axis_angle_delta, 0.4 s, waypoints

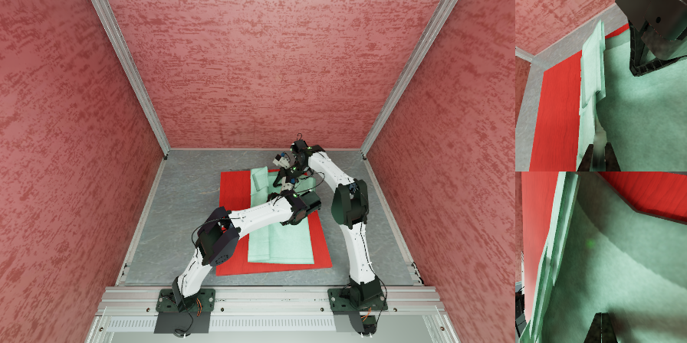R 430 -30 111, -12 69 -71, 36 -64 -68, 0. L 333 -1 160, 74 35 -58, -3 -84 -54, 11. Camera -118 62 887, 63 -1 -78, -1 -100 1

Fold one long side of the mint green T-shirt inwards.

right position: 0.0 0.0 0.8; rotation: -0.75 -0.40 -0.53 0.2
left position: -0.1 0.1 0.1; rotation: -0.44 -0.77 -0.46 0.4; gripper: 2.6
